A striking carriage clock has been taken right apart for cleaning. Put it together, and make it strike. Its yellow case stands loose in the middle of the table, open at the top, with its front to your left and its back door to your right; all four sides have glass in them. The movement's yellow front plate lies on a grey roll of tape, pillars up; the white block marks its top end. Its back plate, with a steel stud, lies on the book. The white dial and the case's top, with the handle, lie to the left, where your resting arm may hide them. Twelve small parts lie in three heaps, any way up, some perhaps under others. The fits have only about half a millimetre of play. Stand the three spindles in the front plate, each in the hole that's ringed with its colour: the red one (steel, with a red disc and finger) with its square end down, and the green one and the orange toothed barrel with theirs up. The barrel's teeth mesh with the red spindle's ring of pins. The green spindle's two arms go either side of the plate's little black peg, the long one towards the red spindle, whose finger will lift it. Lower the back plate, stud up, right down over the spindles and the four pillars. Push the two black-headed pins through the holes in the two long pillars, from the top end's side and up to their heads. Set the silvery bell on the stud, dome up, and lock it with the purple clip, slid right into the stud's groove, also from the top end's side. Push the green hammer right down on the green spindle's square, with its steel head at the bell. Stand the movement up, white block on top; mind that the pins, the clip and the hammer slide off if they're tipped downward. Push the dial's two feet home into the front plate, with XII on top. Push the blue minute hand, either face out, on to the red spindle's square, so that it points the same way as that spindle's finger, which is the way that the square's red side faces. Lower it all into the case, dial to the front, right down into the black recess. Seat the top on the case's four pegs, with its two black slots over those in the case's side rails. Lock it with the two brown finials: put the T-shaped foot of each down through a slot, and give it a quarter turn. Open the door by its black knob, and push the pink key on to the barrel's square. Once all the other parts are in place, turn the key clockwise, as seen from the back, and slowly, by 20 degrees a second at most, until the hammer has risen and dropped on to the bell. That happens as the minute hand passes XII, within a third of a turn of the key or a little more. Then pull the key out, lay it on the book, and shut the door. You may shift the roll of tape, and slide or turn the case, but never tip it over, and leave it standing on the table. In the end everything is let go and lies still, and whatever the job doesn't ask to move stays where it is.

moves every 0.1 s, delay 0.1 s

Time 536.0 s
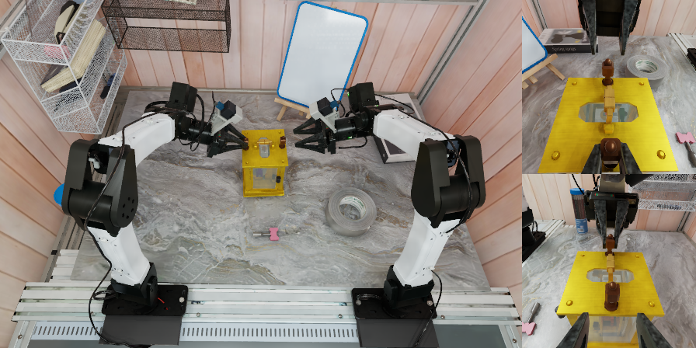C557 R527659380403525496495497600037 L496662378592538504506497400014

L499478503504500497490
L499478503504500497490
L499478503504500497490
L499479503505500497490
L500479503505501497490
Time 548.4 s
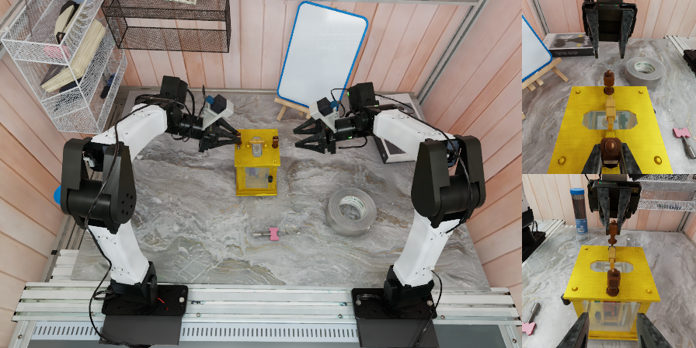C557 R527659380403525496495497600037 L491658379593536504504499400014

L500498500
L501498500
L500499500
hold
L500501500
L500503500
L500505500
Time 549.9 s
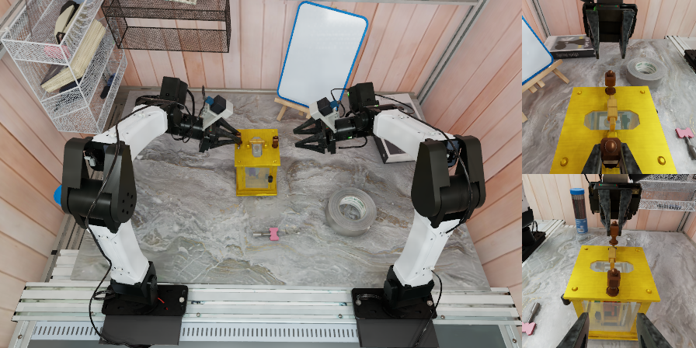C557 R527659380403525496495497600037 L491659379594535504504500400014

L499505498
L500505498
L500505499
L500505499
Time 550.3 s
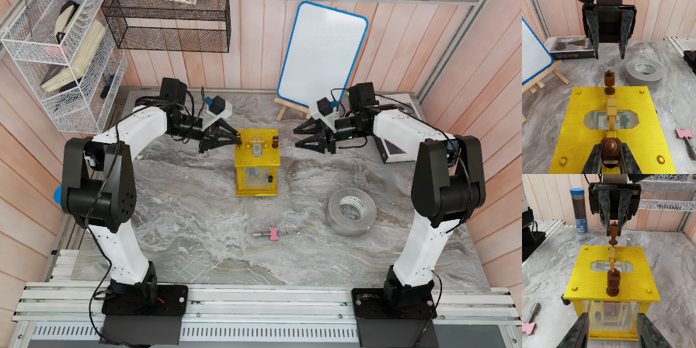C557 R527659380403525496495497600037 L491659379594534504504500400014

L500505499
L500504499
L500504499
L499504500
L499504500
L499504500
L499504500
L499504500
L499503500
L499503500
L499503500
L500502500
L500502500
L500496502
L501492501
L501491501502501498490
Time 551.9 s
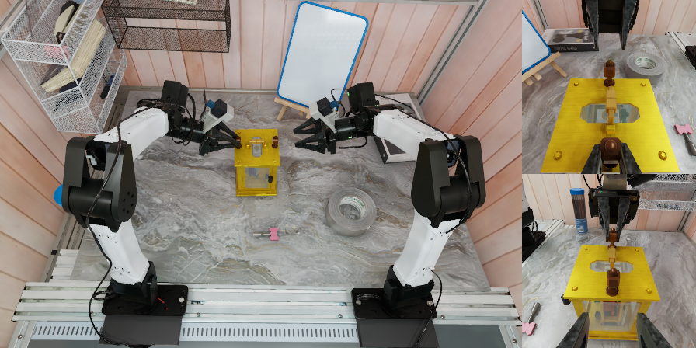C557 R527659380403525496495497600037 L491662379593537504505498400014

L501491501502501498490
L501493501502501498490
L501494501502501498490
L501497501
L501500501
hold
L501502500
L501503500
L501503500
L501502500
hold
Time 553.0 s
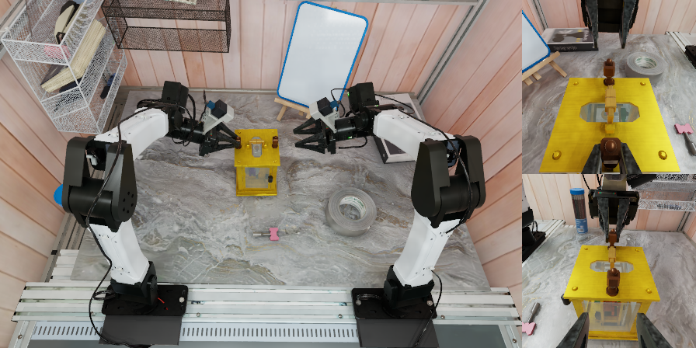C557 R527659380403525496495497600037 L491662379593537504505498400014

hold
hold
hold
hold
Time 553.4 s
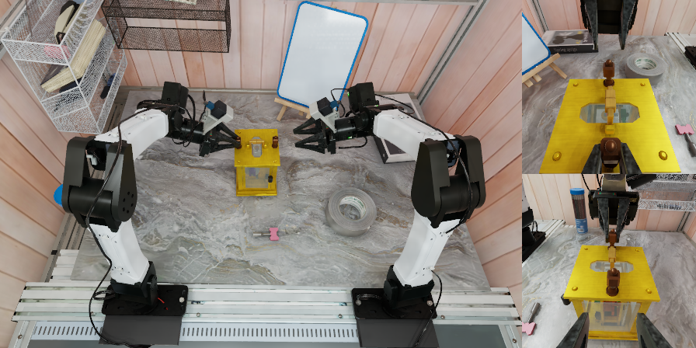C557 R527659380403525496495497600037 L491662379593536504504499400014

hold
hold
hold
L501500505501496500490
L503498509501492500490
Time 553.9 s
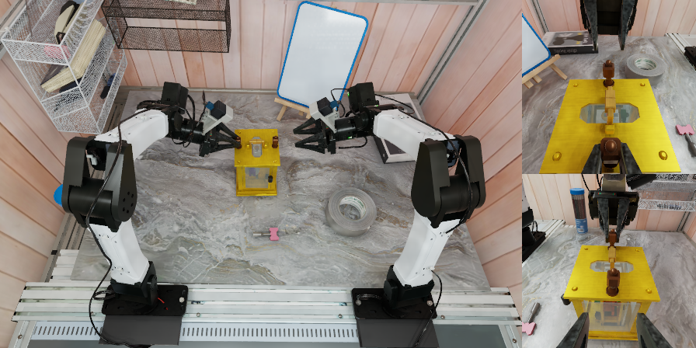C557 R527659380403525496495497600037 L491662379594535504504499400014

L501496511502484500490
L501493513502477501490
L500493513501470502490
L499493514499466502490
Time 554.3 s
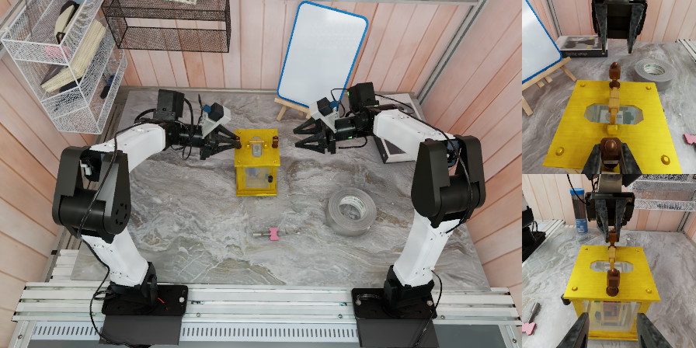C557 R527659380403525496495497600037 L491662379593533518519502402014

L497495513497464500490
L496495512497463499490
L494496512497463498490
L493497511497462498490
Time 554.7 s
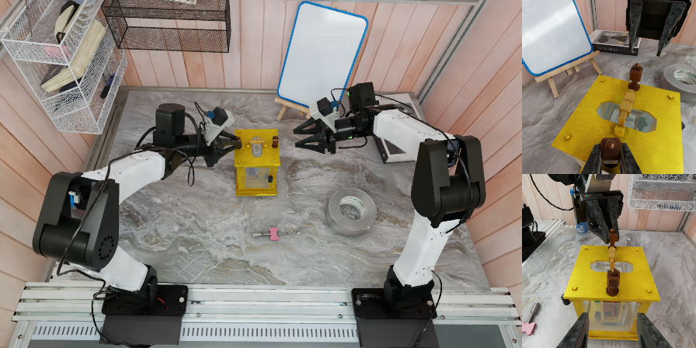C557 R527659380403525496495497600037 L491662379584534542544502410014

L492497510497462498490
L491497509497462498490
L490498508497463497490
L489498507498463497490
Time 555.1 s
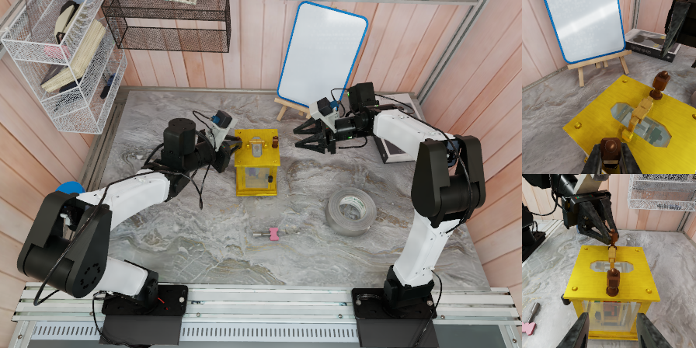C557 R527659380403525496495497600037 L491662380564534569573501432014

L489498505498463497490
L488499503498463497490
L488499501498464496490
L487500499498464496490
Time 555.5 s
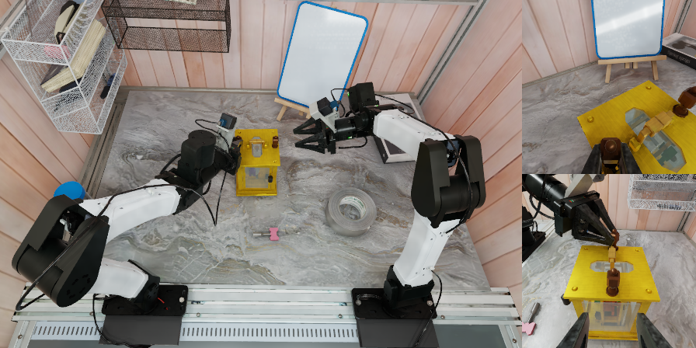C557 R527659380403525496495497600037 L491662380542534584589502454014

L488500499498465496490
L489500498498465497490
L490500499498468498490
L490500499498471498490
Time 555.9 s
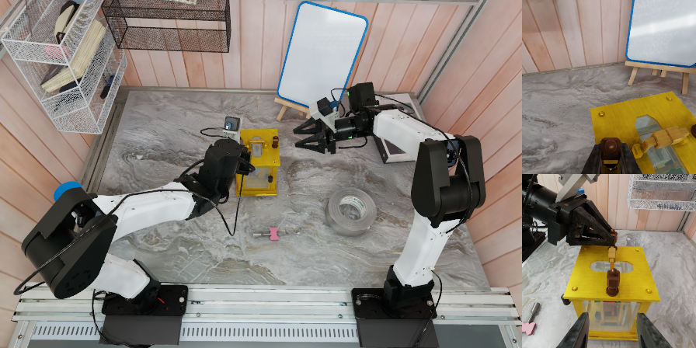C557 R527659380403525496495497600037 L491662380512533594599500487014

L494500499498479498490
L498499498498486498490
L498499498499491498490
L499499497499495499490
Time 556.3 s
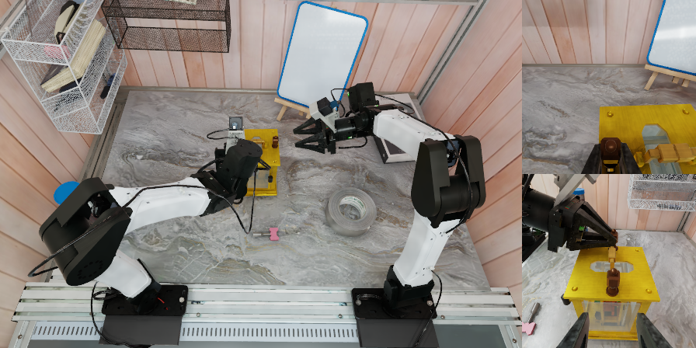C557 R527659380403525496495497600037 L491662381499534594600499502014

L499499497499497499490
L500499497
L500499497
L500499497
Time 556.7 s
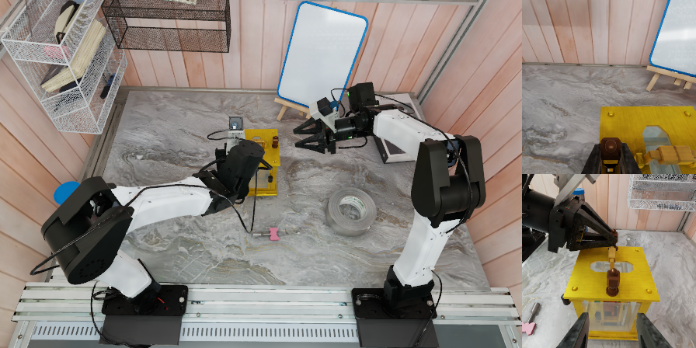C557 R527659380403525496495497600037 L490662381497534594600498504014

L500499497
L500499497
L500499498
hold
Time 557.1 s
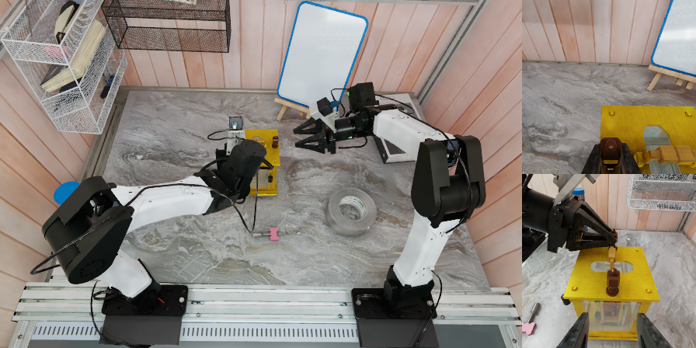C557 R527659380403525496495497600037 L490662380495534594600498506014

hold
hold
hold
L500499500500501500514
hold
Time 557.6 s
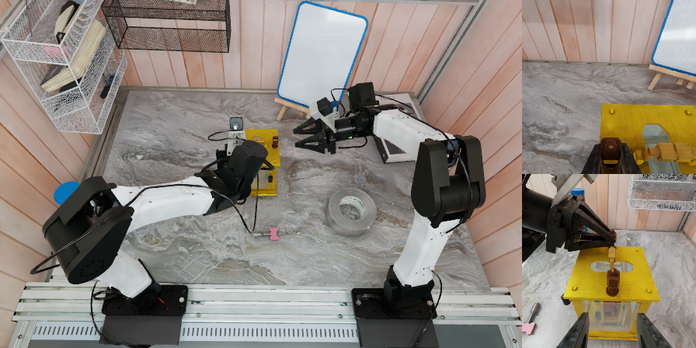C557 R527659380403525496495497600037 L491662380495535594600498506015

hold
L500494502502500498490
L500492503503500497489
L500492503503499497493
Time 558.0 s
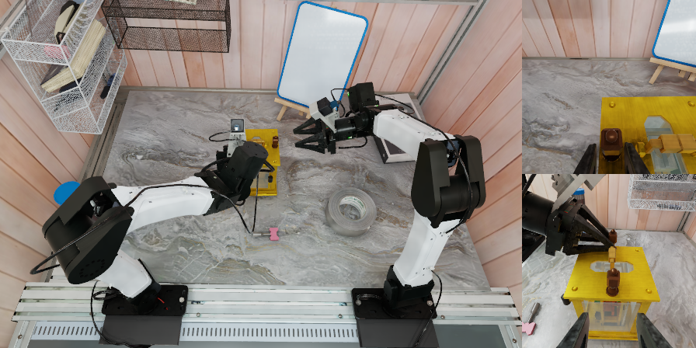C557 R527659380403525496495497600037 L490664379496538593600501505020

L500492503503499497500
L500492502503499497500
L500493502503499498500
L500495501502499498506
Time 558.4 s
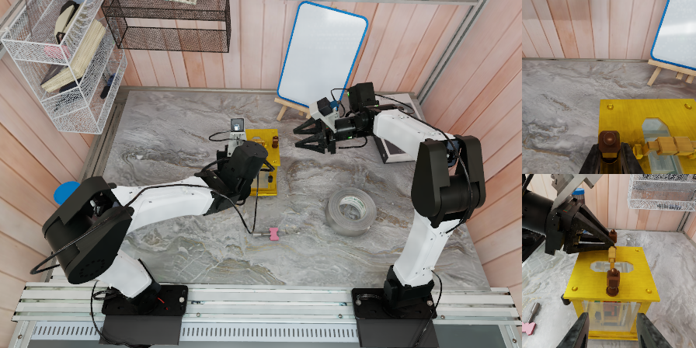C557 R527659380403525496495497600037 L491663379496536593600499504017

L499496501501499499506
L498497501
L498498500
hold
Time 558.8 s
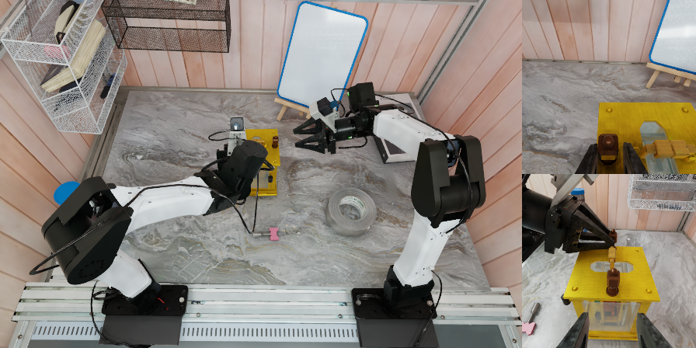C557 R527659380403525496495497600037 L491662379497535593600498504021

hold
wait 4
R508493499 L502499496
R517485499500499500500 L503498493500501500500
R526478499 L503494484
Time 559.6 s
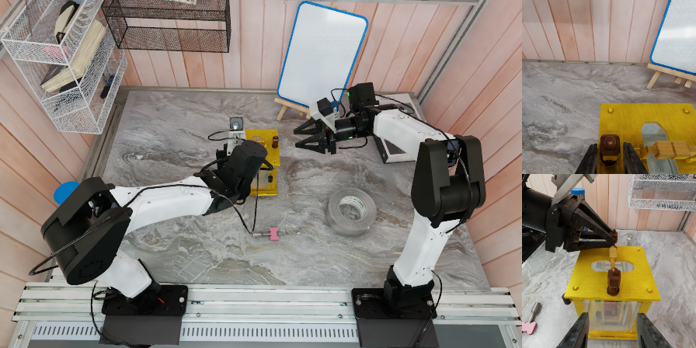C557 R528659380403525496495497600037 L491662379496535594600498505021

R531474500 L504491476
R521487495497498501500 L502495478
R509500492494498501500 L498502484
R501508491493497502500 L504507485493502503509
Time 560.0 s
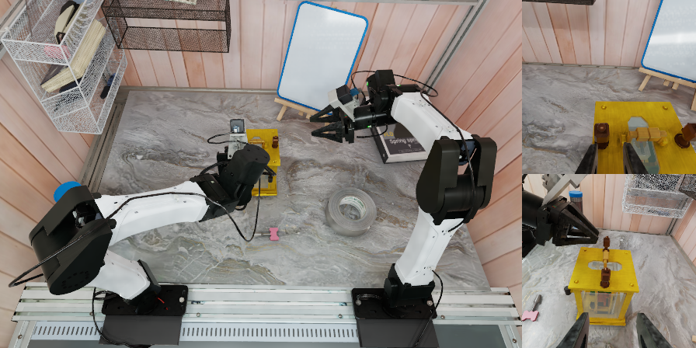C557 R537650382404527499497492600037 L493657374499533594600495503021

R498508495495498502500 L513507480489506504509
R497507497495498502500 L525508472484512504505
R497506499496499502500 L534508467480515502500
R498505499496499502500 L540523460475518503500
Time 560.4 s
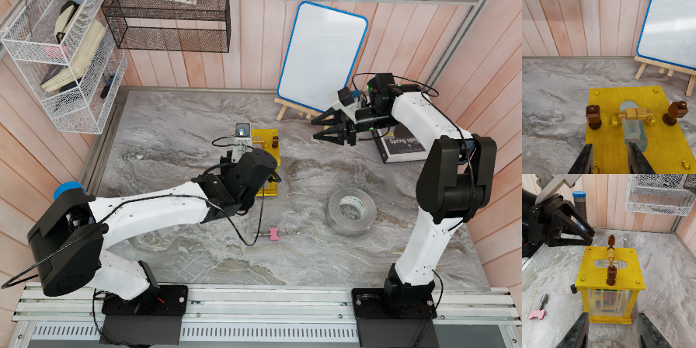C557 R538651380404527497495495600037 L497657368503540591600498498029

R498502499 L543539455470519505500
R498500499 L536553463472515506500
L527560474475511507500
L514549486482506505500
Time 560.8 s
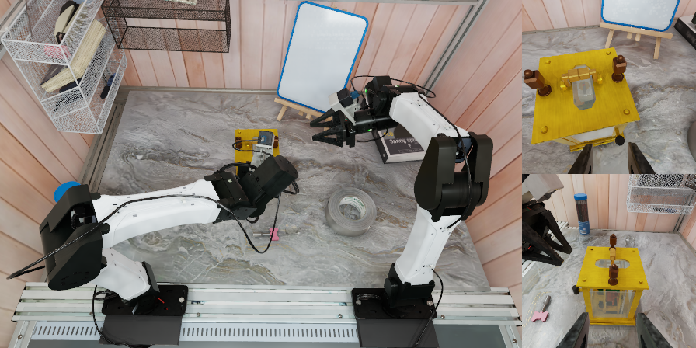C557 R537651380403525496495497600037 L509665357515561578598499481029

L510532494488504503500
L507517497493502500500
L506511498495502500500
L505509498496502500500
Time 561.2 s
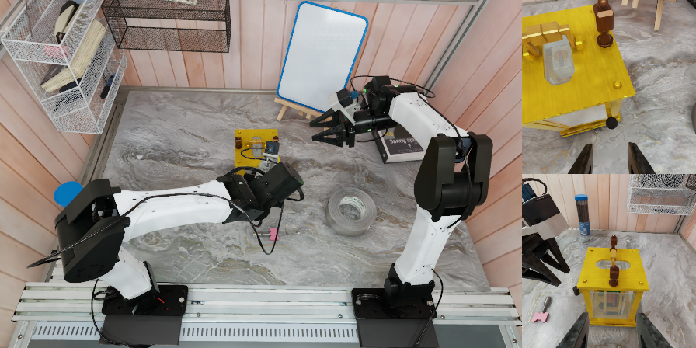C557 R537651380403525495495497600037 L511671356516567573598500479029

L505509498496501500500
L504508499497501500500
L504508499497501501500
L503507499
